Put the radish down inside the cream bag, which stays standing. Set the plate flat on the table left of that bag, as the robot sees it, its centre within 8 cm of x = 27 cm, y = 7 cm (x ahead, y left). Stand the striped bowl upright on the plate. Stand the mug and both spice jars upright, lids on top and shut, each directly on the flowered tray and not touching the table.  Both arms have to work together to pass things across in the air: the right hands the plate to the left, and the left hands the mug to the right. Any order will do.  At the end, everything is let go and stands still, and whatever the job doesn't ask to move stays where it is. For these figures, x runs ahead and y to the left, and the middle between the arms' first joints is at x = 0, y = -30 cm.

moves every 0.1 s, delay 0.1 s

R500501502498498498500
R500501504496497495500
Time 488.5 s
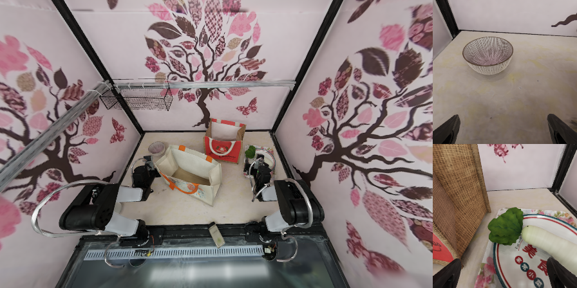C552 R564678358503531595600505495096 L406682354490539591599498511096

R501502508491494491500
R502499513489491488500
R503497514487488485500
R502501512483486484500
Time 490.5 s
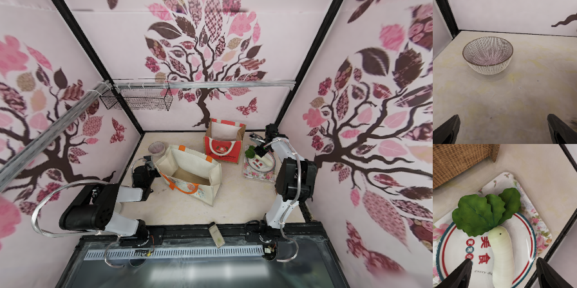C552 R577674376502592540572471563073 L406682354490539591599498511096

R514515482476491490500
R511515481480493493500
R507514481484495495500
R506513485487496497500
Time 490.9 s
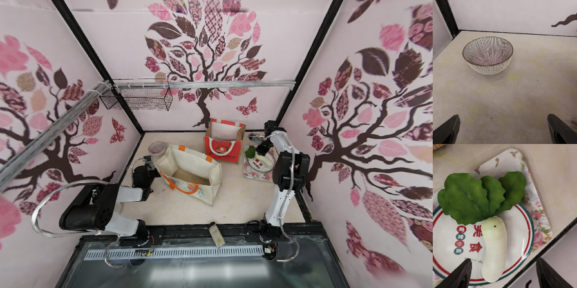C552 R581677377509596525564475573073 L406682354490539591599498511096

R505512488489497498500
R503512491492498499500
R502512491493499499500
R502510491494499500500
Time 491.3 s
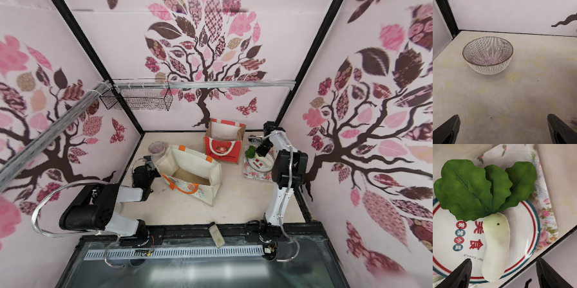C552 R582680376510597520562478575073 L406682354490539591599498511096

R502509491494499500500
R501509491494499500500
R501509490494499500500
R501509490494499500500
R501509490494499500500
R501509490494499501500
R501509490494499501500
R500509491495499501500
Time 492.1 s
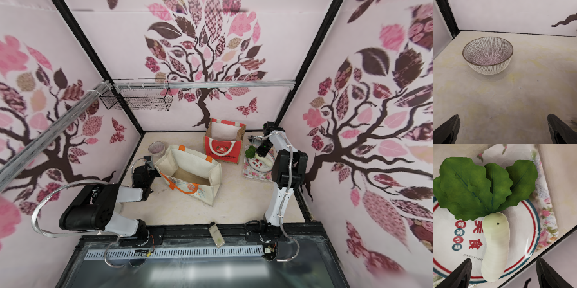C552 R582680376511597520562478576073 L406682354490539591599498511096

R500508492495500501500
R500508492495500501500
R500507492495500501500
R500507492495500501500
R500506492495500501500
R500506492496500501500
R500506492496500501500
R500506492496500501500
R500506492496500501500
R500506492496500501500
R500505493496500501500
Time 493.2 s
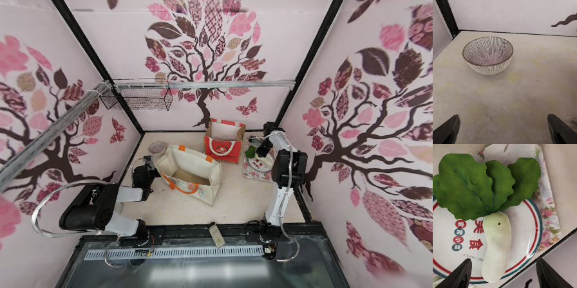C552 R582681375511598519561479576073 L406682354490539591599498511096

R499504494496500501500
R499503495497499500500
R499502496
R499501497
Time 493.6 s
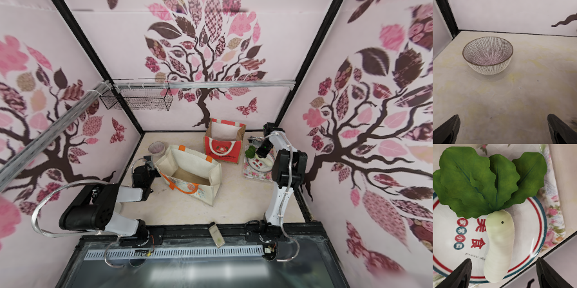C552 R582682374511598517562480576073 L406682354490539591599498511096

R499501497
R499501498
R499505498
R499509498498501500500
R498517499
R499522502
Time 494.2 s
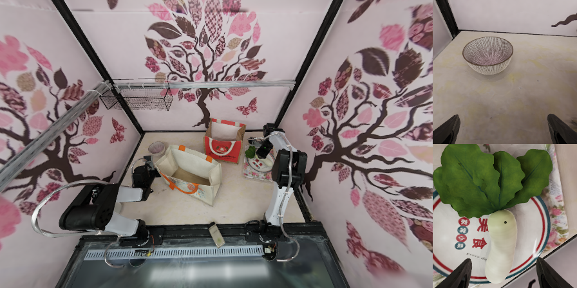C552 R582684373511598515561481577073 L406682354490539591599498511096

R499526504
R500526507
R501523509
R501520510503502500500
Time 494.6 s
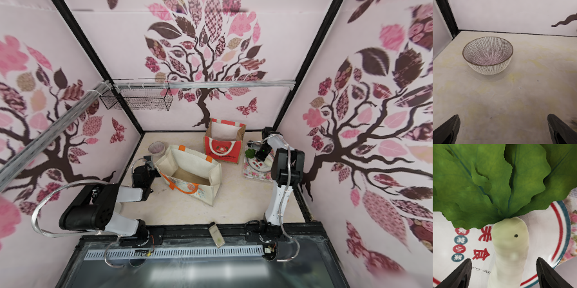C552 R582692372510599513561484577073 L406682354490539591599498511096

R501517509503501500495
R501515509503501500495
R501512508
R501510507
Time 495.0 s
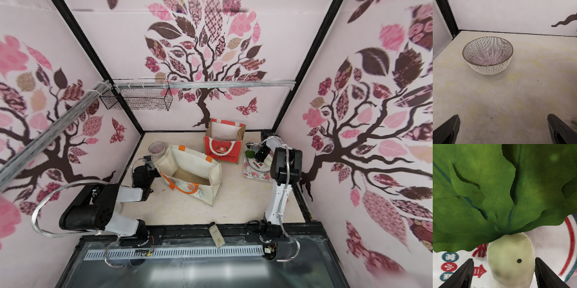C552 R582697374510599514561483577069 L406682354490540591599498511096

R501506505502501500494
R501504504501501500494
R501502503501501500488
R501502503501501500488
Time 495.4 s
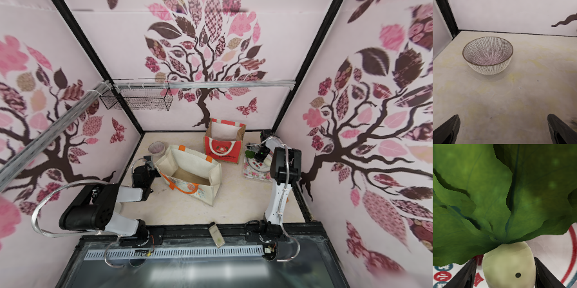C552 R582699374510598515561482577062 L406682354490540591599498511096

R501501503501501500488
R501501503501501500488
R501501502500501500488
R500501502500501500488
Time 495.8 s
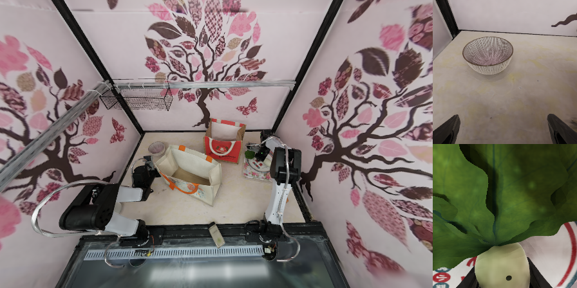C552 R582699375510598515561482577044 L406682354490540591599498511096

R500501502500501500488
R501501502500501500488
R501502502500501500488
R501502502500501500494
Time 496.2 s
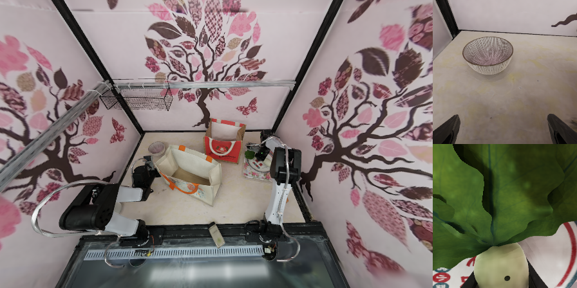C552 R582699375510598515561482577040 L406682354490540591599498511096

R500501502500501500494
R501495502500501500494
R501489502501501500504
R501474502
R500458502
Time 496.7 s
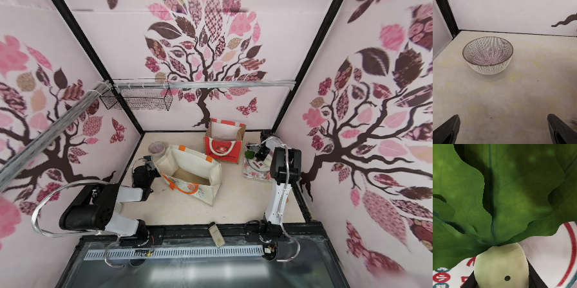C552 R582699374510598514561482577040 L406682354490540591599498511096

R499436500504501504500
R497420496507501508500
R493409487509501513500
R492426488508501511500
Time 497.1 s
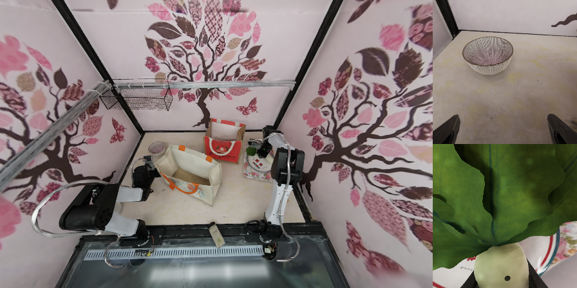C552 R583687374507599515563484576040 L406682354490540591599498511096

R487427486509500512500
R480430482508498514500
R475423479509498517500
R481434484509498513500
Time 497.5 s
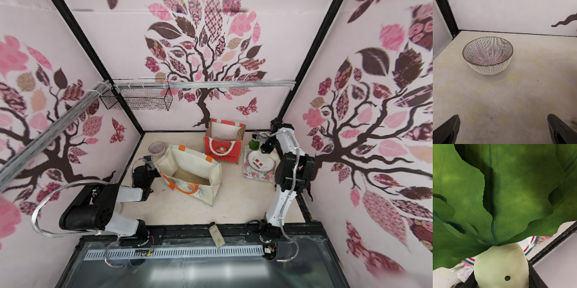C552 R581669371497598521566486574040 L406682354490540591599498511096

R472432482511498513500
R463434478510497514500
R448436476509496515500
R437434476510495516500
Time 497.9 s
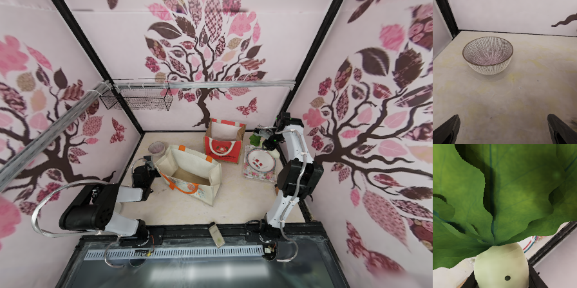C552 R575653366486595527566489574040 L406682354490540591599498511096

R447449482509496513500
R452458484507496511500
R459465486506498510500
R456466486506498510500
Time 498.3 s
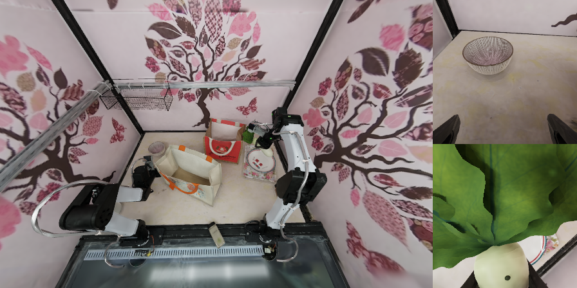C552 R561642361475592531563491577040 L406682354490540591599498511096

R462467487506498509500
R460465485507498509500
R460466484506498509500
R454465483507497510500
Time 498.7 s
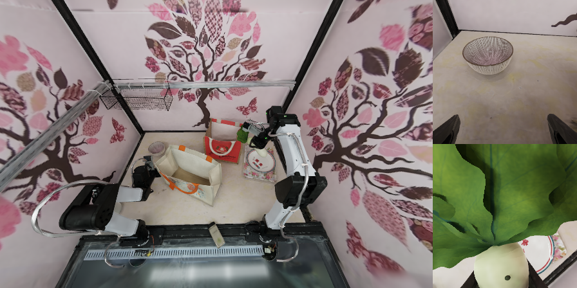C552 R550637358470590531562493579040 L406682354490540591599498511096

R461469486506497509500
R462468486507498510500
R462469486506498510500
R455466484507497510500
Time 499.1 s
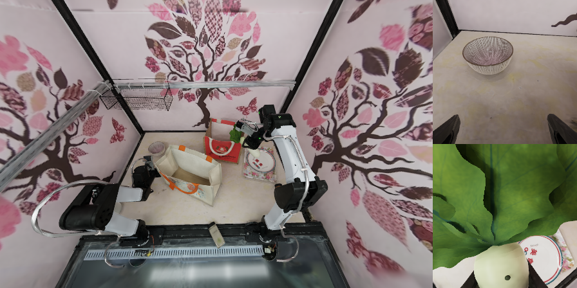C552 R539633354464588531559496581040 L406682354490540591599498511096

R462468487507497510500
R462467487508498510500
R461465488509498511500
R455463486510497512500
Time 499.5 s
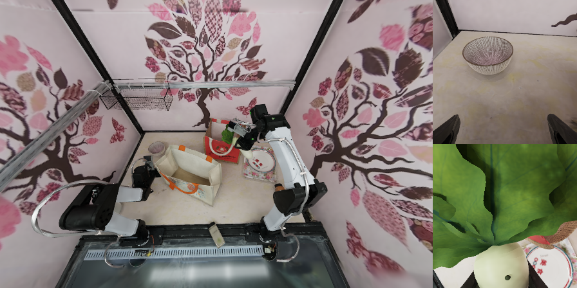C552 R528630350458586530556498583040 L406682354490540591599498511096

R463466488509497510500
R465466488508498511500
R463467487508498511500
R455464485509497512500
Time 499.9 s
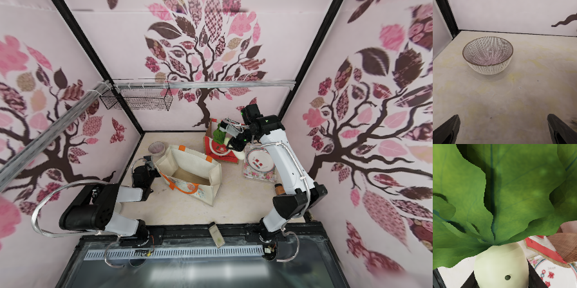C552 R517626347453583530553499585040 L406682354490540591599498511096

R463464487509497511500
R466464488509498512500
R465463489510499512500
R458460486510498514500
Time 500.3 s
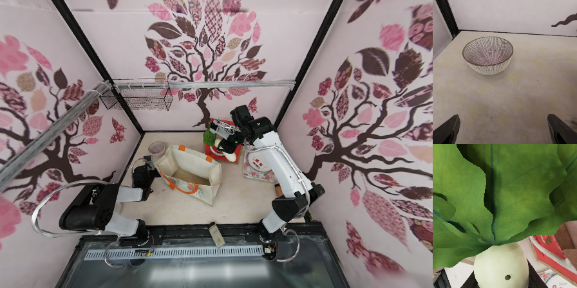C552 R505623342447580529549501587040 L406682354490540591599498511096

R464463487510498512500
R466464489510499513500
R465465490510499513500
R458465487510498514500
